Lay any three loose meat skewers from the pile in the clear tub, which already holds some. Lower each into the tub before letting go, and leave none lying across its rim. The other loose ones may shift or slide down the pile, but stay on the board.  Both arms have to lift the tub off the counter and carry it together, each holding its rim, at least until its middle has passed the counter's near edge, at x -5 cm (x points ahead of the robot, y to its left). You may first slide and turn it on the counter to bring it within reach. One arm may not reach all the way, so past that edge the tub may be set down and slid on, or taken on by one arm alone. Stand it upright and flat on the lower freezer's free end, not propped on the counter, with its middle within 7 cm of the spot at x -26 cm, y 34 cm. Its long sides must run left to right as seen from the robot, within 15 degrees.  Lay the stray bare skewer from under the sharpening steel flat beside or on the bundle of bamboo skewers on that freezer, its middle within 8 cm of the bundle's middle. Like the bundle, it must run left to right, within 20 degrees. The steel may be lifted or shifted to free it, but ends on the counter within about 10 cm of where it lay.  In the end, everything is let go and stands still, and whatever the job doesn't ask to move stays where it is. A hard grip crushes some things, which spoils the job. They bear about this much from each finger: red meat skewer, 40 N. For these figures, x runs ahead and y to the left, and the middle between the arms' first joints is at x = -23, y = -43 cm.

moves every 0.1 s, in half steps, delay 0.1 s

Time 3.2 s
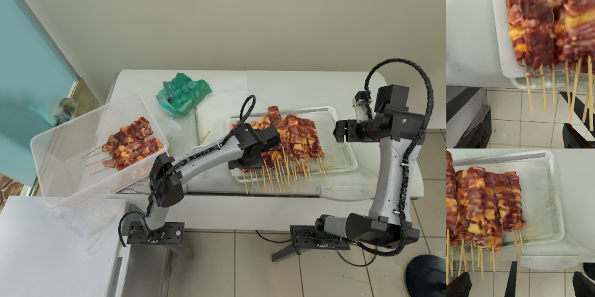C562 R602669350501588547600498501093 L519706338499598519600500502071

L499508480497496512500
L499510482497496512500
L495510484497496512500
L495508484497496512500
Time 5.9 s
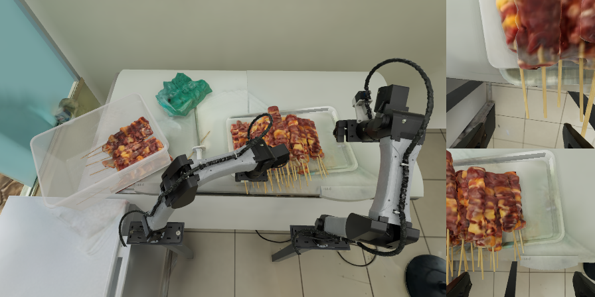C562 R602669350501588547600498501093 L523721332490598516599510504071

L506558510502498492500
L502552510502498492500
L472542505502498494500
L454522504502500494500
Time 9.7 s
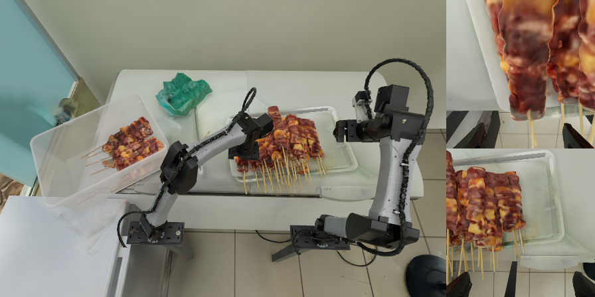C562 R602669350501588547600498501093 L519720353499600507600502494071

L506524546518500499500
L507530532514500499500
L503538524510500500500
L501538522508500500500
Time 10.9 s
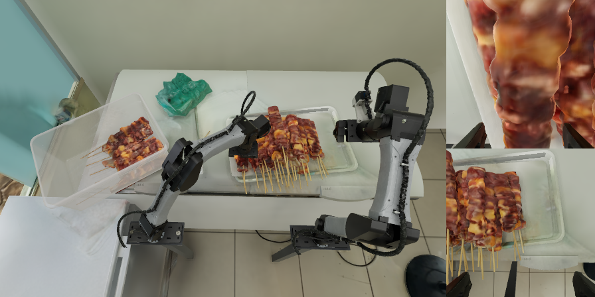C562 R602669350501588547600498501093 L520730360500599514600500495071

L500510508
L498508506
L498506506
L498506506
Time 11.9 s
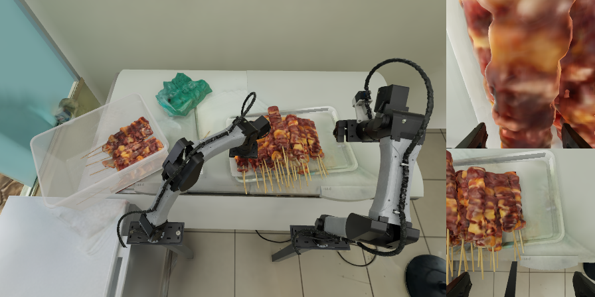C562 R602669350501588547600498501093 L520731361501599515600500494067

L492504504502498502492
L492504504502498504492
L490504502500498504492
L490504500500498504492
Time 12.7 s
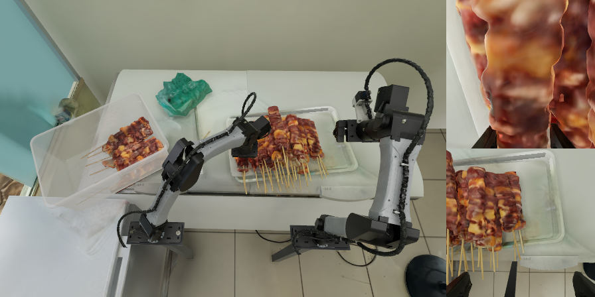C562 R602669350501588547600498501093 L521731362502598518600499494048

L488504495498500504495
L488504495498500504495
L490504496498498504506
L490504496
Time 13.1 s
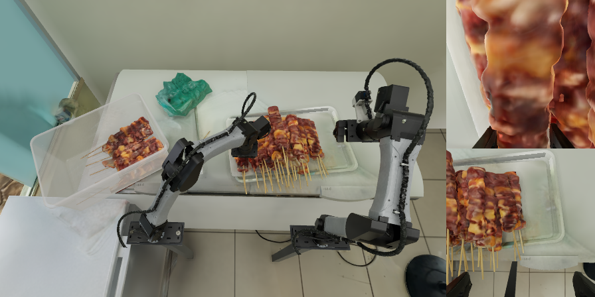C562 R602669350501588547600498501093 L521731362502598518600499494047

L490504496
L488504495
L488488495
L488470495
L476428495
L466384496
L468364503
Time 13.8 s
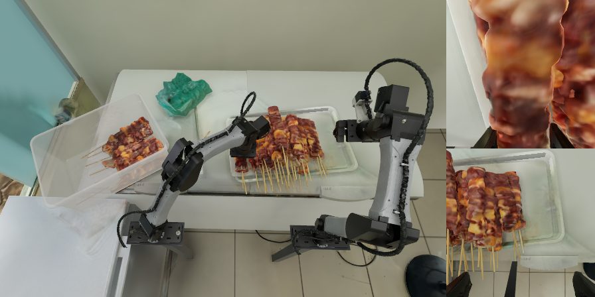C562 R602669350501588547600498501093 L518729361497599515600503495047

L472360505504502492500
L482390499504504490500
L492414494504504490500
L506430494507504486500
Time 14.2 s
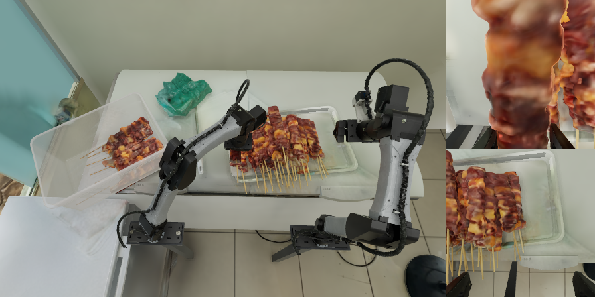C562 R602669350501588547600498501093 L512719362494599513600507496047

L514436499509504484500
L518436501511504484500
L520436503511504482500
L520442503511502484500
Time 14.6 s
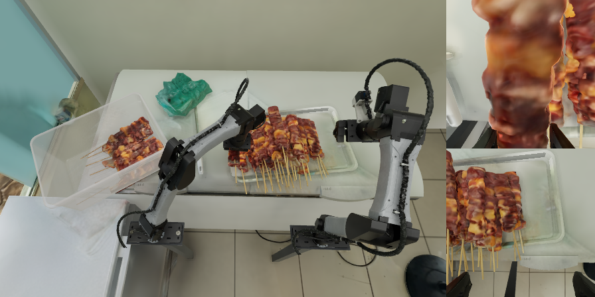C562 R602669350501588547600498501093 L512717361493599512600507496047

L516458501507502486500
L512482499502502492500
L506504496
L506514496
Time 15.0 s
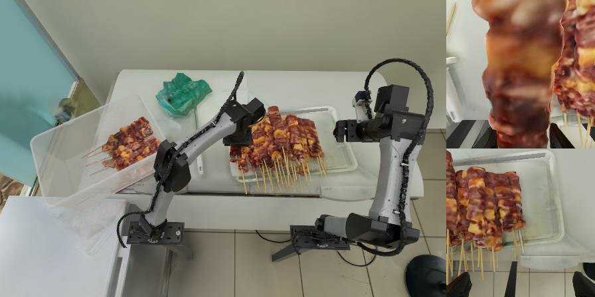C562 R602669350501588547600498501093 L513709362500598517600501496047

L504514500
L502514500
L500512502
L500512500
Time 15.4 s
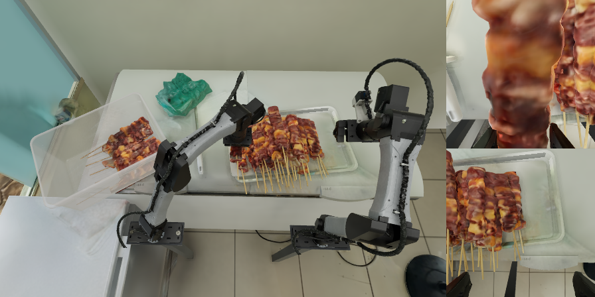C562 R602669350501588547600498501093 L513709362501599517600500495047

L500512500
L500512500
L498512500
L498512500
L500510500
L502506502
L502504502
hold
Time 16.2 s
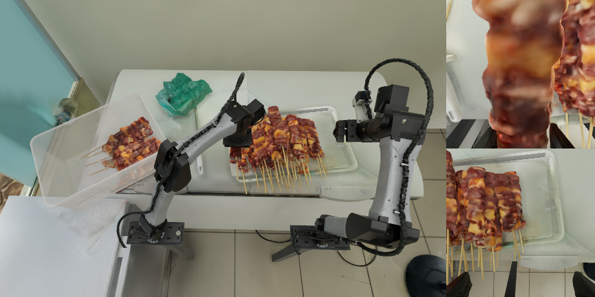C562 R602669350501588547600498501093 L513710362500599516600501495047

hold
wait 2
L480480505502504500500
L460462508504508498500
L430432509508514496500
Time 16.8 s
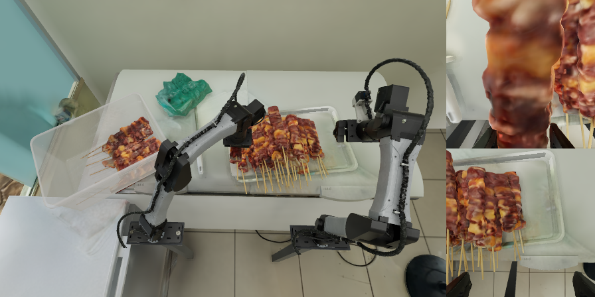C562 R602669350501588547600498501093 L513711362500599516600501494047

L401400511512518493500
L385372513517520489500
L383364509519522489500
L394392501514520493500
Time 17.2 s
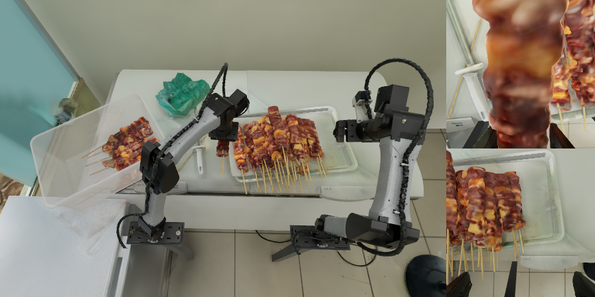C562 R602669350501588547600498501093 L499700366503598520599499488047

L406424496510518496500
L416444496506516498500
L444462493504512498500
L442458495506512496500
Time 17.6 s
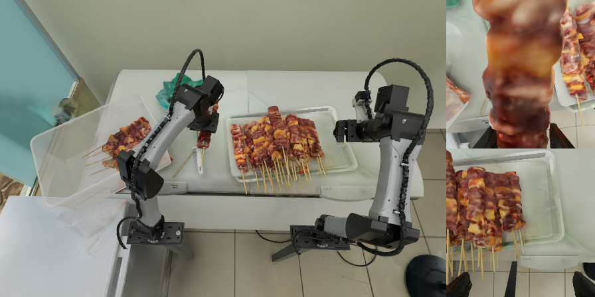C562 R602669350501588547600498501093 L484689368505597525598499482047

L436454497508512496500
L424450498510510496500
L414448500512522501500
L416452498514536505500
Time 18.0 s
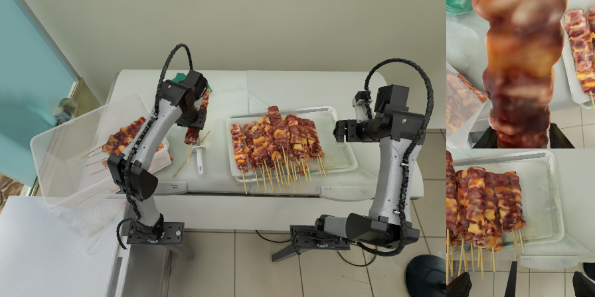C562 R602669350501588547600498501093 L473685369506596526598500479047

L442464495512534503500
L442470495510536504500
L436472495510538506500
L428472499512538507500
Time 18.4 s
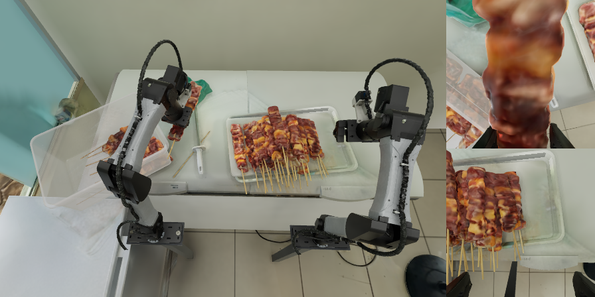C562 R602669350501588547600498501093 L462682371506596528594504466047

L418472496514534507500
L420472492514534507500
L420472494514534507500
L450474498514528503500
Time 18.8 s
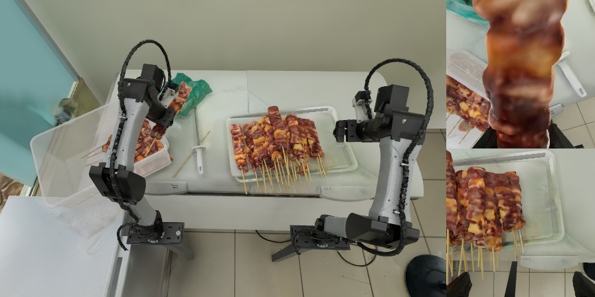C562 R602669350501588547600498501093 L447682371504596528588510454047

L450476494512528503500
L446478489512528503500
L430476489514528505500
L446474489514522503500
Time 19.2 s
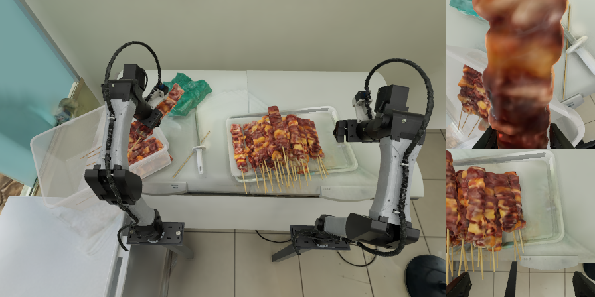C562 R602669350501588547600498501093 L435682371503596529583514445047

L451474486514524503500
L451474484514528503500
L437474479514530505500
L453474482514522505500
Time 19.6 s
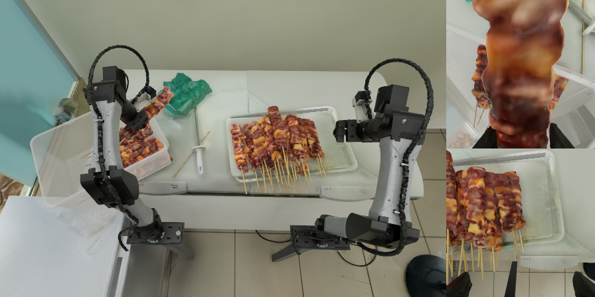C562 R602669350501588547600498501093 L423681369502596530577518439047

L457476478512526505500
L455478472510528504500
L443478467510530504500
L457478470510522504500
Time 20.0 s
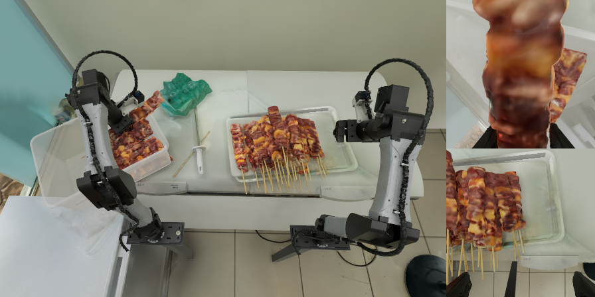C562 R602669350501588547600498501093 L412681366500595530570521432047

L463480468510530504500
L464482464510536506500
L462482460508536504500
L460490456508542508500
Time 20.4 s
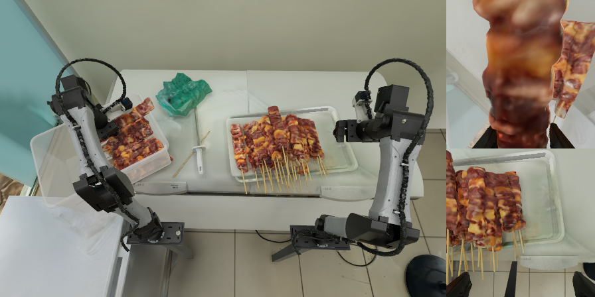C562 R602669350501588547600498501093 L401681362498595530562525425047

L472496461506550508500
L480518461502538500500
L484536459498520492500
L488546461497506486500
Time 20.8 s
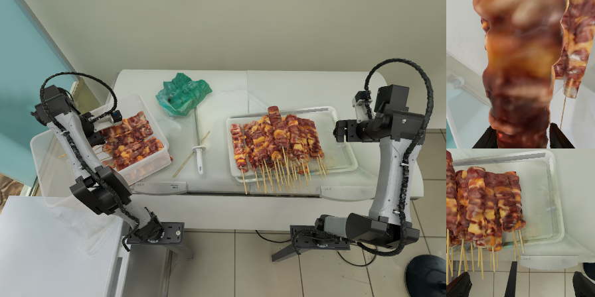C562 R602669350501588547600498501093 L392684355499596527548524416047

L497552474497502484500
L507558486499500484500
L514570495497500482500
L516548501501500484500
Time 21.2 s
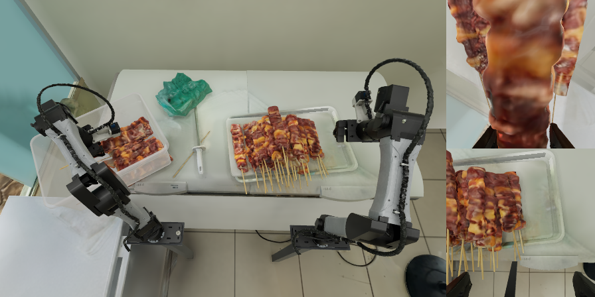C562 R602669350501588547600498501093 L390696349505598519549514414047

L514548503501500484500
L512560503499500482500
L516580499493500478500
L516562501495498480500
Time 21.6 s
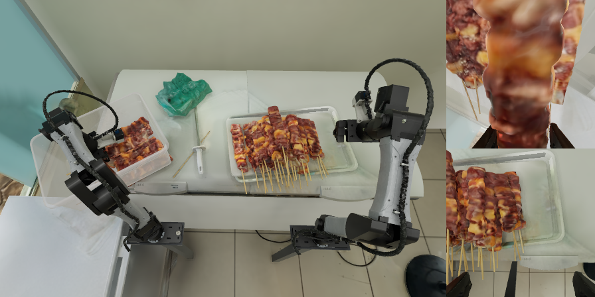C562 R602669350501588547600498501093 L391706347509599514549507413047

L514558503499498484500
L514554505503498486500
L516558501503498486500
L514556503503498486500
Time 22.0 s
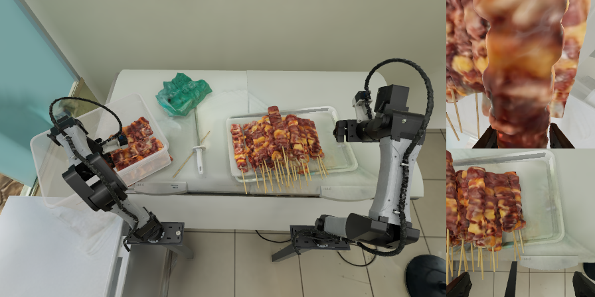C562 R602669350501588547600498501093 L391716347514599509550501413047

L512538505505498488500
L512528507506498490500
L512522507506498490500
L514524503505498488500
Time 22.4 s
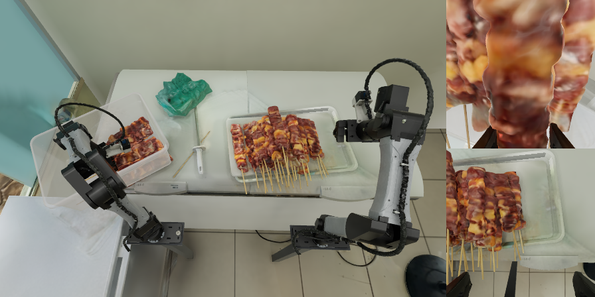C562 R602669350501588547600498501093 L391723347514599508550500413047

L516522503505498488500
L518520501505498488500
L518518501505498488500
L518518501505498488500
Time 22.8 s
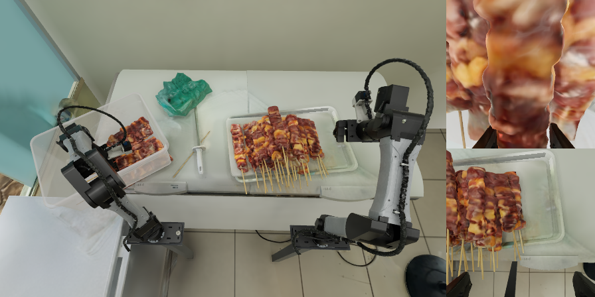C562 R602669350501588547600498501093 L391727347514599508549500413047

L516516501505498488500
L518512499505498488500
L518506499505498488500
L518502499503498488500
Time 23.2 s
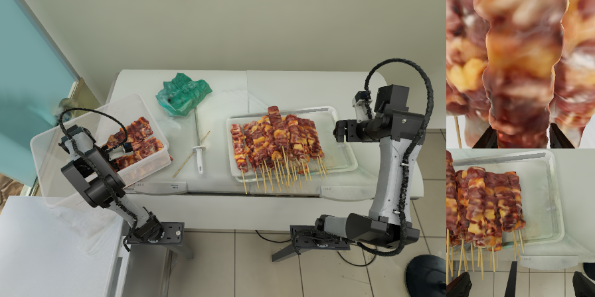C562 R602669350501588547600498501093 L391729347514599508549500413047

L518498499503498488500
L518498499503498488500
L518498499503498488500
L514500497500498490500
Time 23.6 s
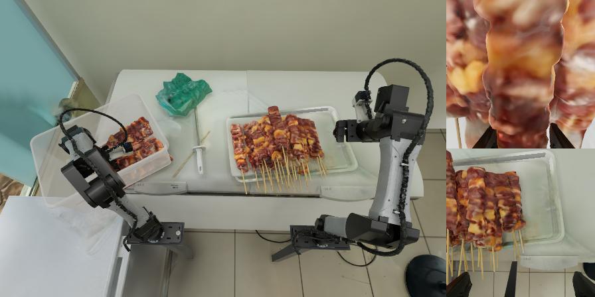C562 R602669350501588547600498501093 L391729347515598510550501413047

L512500495498498492500
L508500494
L506500496
hold
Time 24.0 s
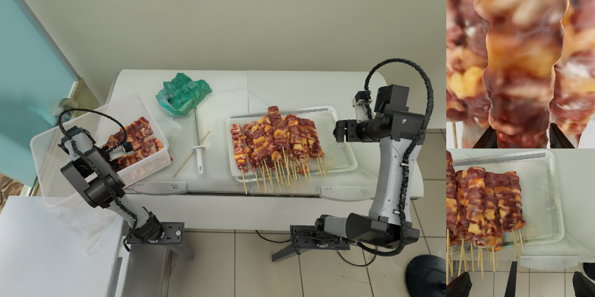C562 R602669350501588547600498501093 L393729347519598510550499414047

hold
hold
hold
L498500500500500502523
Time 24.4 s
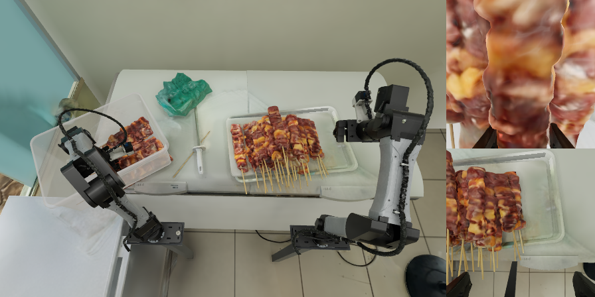C562 R602669350501588547600498501093 L393729347519598510550499414047

L498500500500500502523
L498500500500500502514
hold
hold
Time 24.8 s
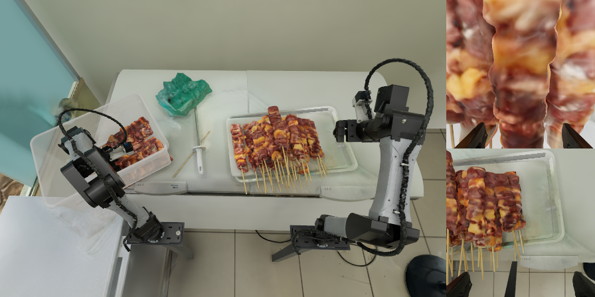C562 R602669350501588547600498501093 L393729347520598510550499414069

hold
L498472500
L498444500
L498396504506500504500
L496360508512500509500
L504340508518500511500
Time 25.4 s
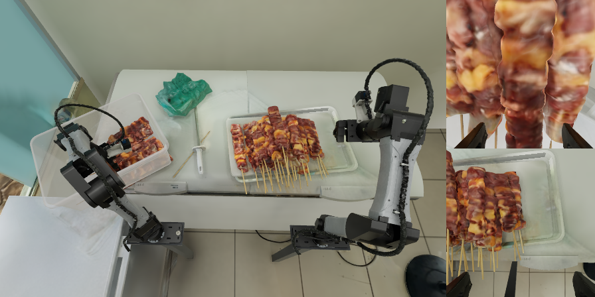C562 R602669350501588547600498501093 L392722348519598511550500414069

L512334507522502509500
L537348512524508507500
L557362521524514505500
L569402521516496499500
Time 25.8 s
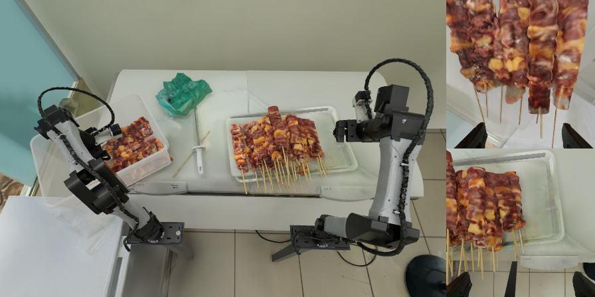C562 R602669350501588547600498501093 L392698351512597523549514414069

L569432521510476492500
L571460519505456488500
L575470524503446486500
L581476524503446488500
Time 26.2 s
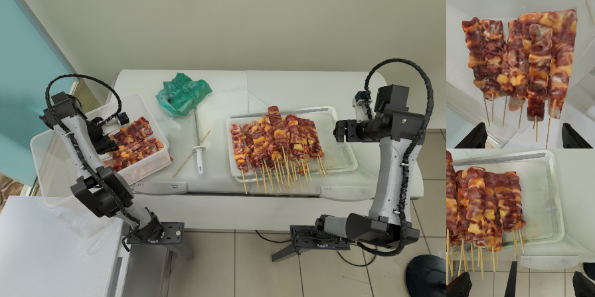C562 R602669350501588547600498501093 L404688355513595527556516419069

L581484520502446490500
L565488519502450494500
L563490519502450494500
L563490519504450496500
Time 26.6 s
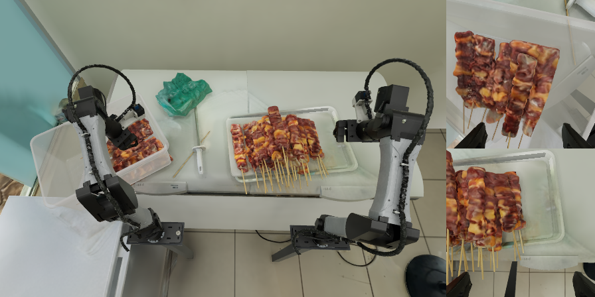C562 R602669350501588547600498501093 L419687357515595526572508431069

L561490517504454496500
L563490515506454496500
L565490515506452496500
L565494515506452496500
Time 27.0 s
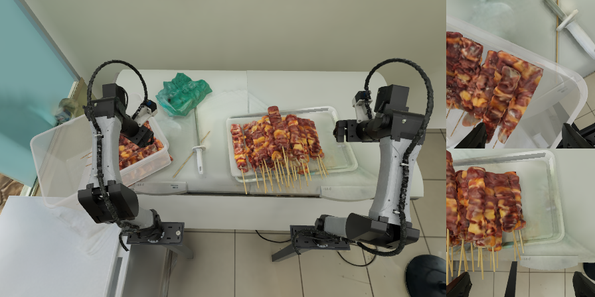C562 R602669350501588547600498501093 L432688358514596525584502445069

L569494513506454496500
L567496513506452498500
L572498511506454498500
L545494514508462498500
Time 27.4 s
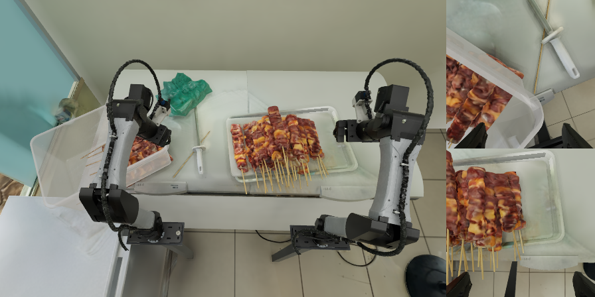C562 R602669350501588547600498501093 L446689357512597523591498460069

L543498514508466502500
L551504512506468504500
L570510509504470508500
L555510513504476506500
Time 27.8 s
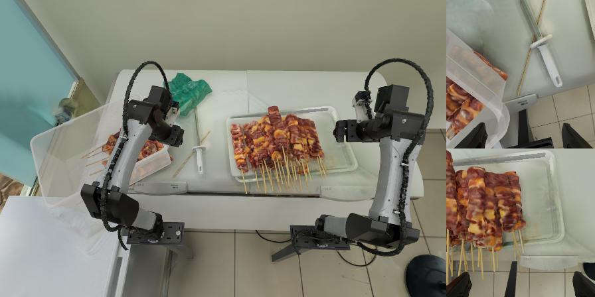C562 R602669350501588547600498501093 L457690355509597522596498471069

L549512514506474508500
L553508515508474508500
L568510511508474508500
L557506515510480506500
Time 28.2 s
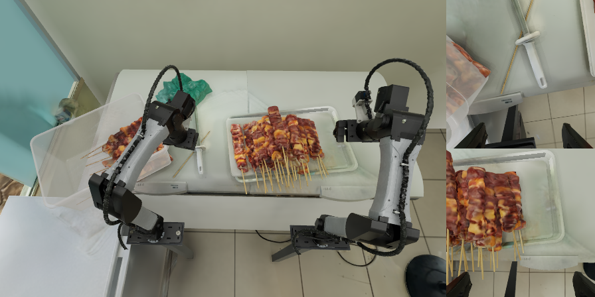C562 R602669350501588547600498501093 L468694353504598518598500479069

L554506511510478506500
L558504507512478507500
L570508503512478507500
L558504505510482504500
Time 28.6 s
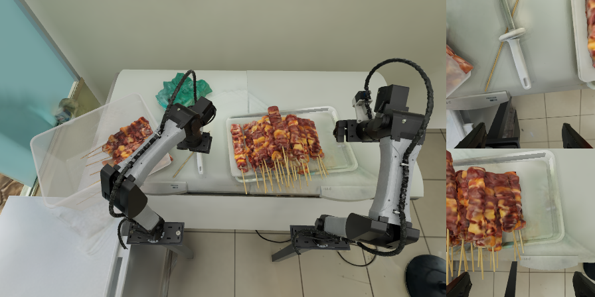C562 R602669350501588547600498501093 L478697350500599517599503485069

L554506501510482506500
L558506497510480506500
L567510487510480508500
L555510491510484506500
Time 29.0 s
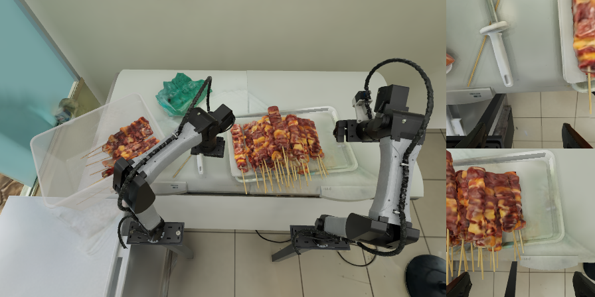C562 R602669350501588547600498501093 L489700347496599516599505491069

L549510486508482506500
L551508482510480508500
L561510477510480508500
L551510482510484508500
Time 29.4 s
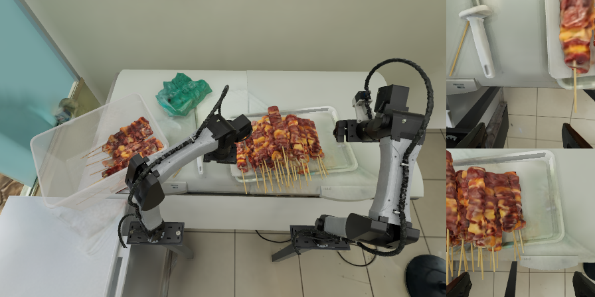C562 R602669350501588547600498501093 L499703341493599514600508497069

L545516478508472510500
L543520476507460512500
L533514486508464510500
L533530482508482508500
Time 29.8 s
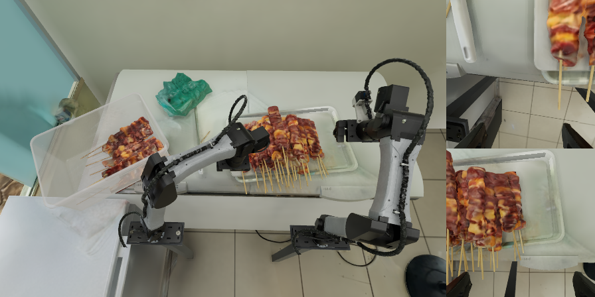C562 R602669350501588547600498501093 L508707335487598512599512508069

L531538479508496506500
L541550476510506504500
L533548488510506504500
L532562495510506502500
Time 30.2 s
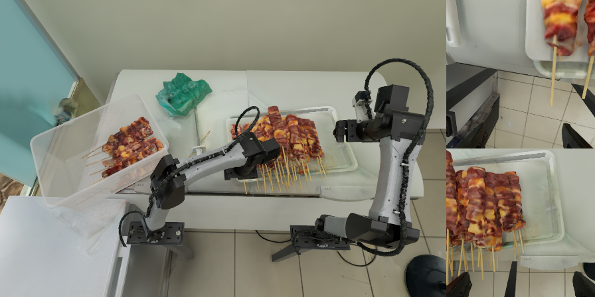C562 R602669350501588547600498501093 L513712329484598511598515510069

L530570507510502500500
L525562515510500500500
L519572517510500500500
L513580519510500498500
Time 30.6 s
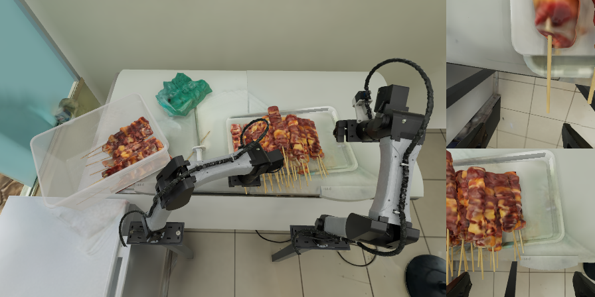C562 R602669350501588547600498501093 L516722327483598511598516509069

L501580518510502498500
L497574520510502498500
L481548519512502497500
L465526516512504497500
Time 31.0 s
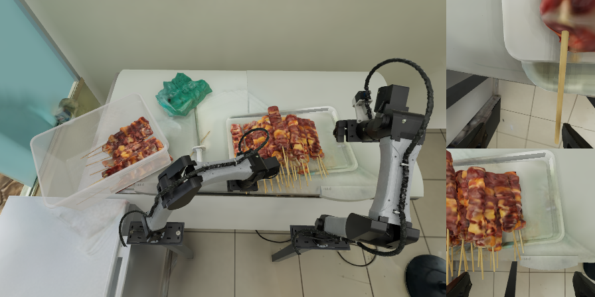C562 R602669350501588547600498501093 L514734326482598510598517509069

L447506518512502497500
L445480523512504493500
L470450537514504491500
L492436544514504493500
